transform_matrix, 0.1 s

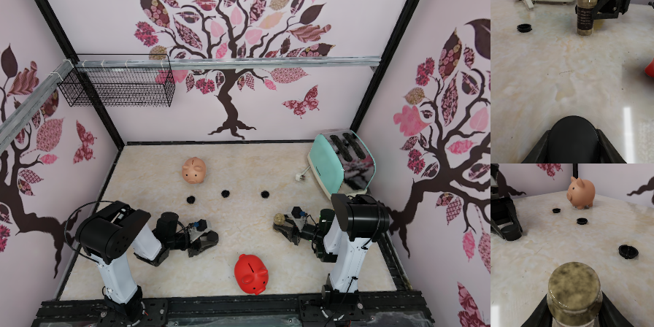R 279 -175 50, 48 85 -23, 87 -50 -2, 43. L 235 80 19, 24 -86 -44, -96 -28 2, 43. Camera -141 -33 889, 65 -2 -76, -2 -100 0
right matrix: 0.135 0.868 0.479 0.279 0.192 -0.497 0.847 -0.175 0.972 -0.022 -0.233 0.050; gripper: 0.043
left matrix: 0.142 -0.959 0.245 0.235 -0.416 -0.282 -0.864 0.080 0.898 0.021 -0.439 0.019; gripper: 0.043

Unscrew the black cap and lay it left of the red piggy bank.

right matrix: 0.102 0.888 0.448 0.274 0.187 -0.459 0.868 -0.173 0.977 -0.005 -0.213 0.049; gripper: 0.000
left matrix: 0.126 -0.965 0.231 0.230 -0.405 -0.263 -0.876 0.079 0.906 0.017 -0.424 0.016; gripper: 0.000
